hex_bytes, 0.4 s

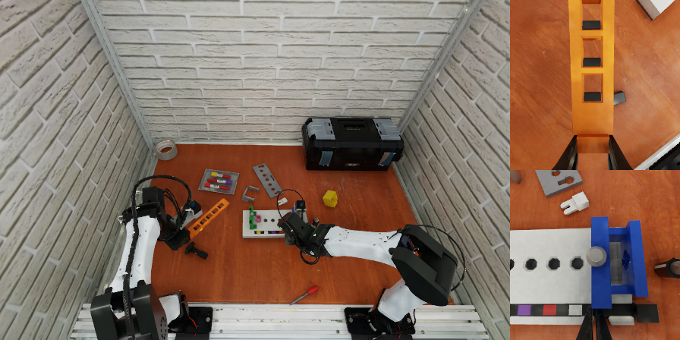R 153 844 398, -4 79 61, 100 3 2, 3. L -226 778 338, 24 95 21, 75 -4 -66, 25. Camera 895, 1 78 62, 100 -1 0

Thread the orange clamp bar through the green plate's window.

7FE8058027F47F8802F967D17187DE8E17FD5AFFFF
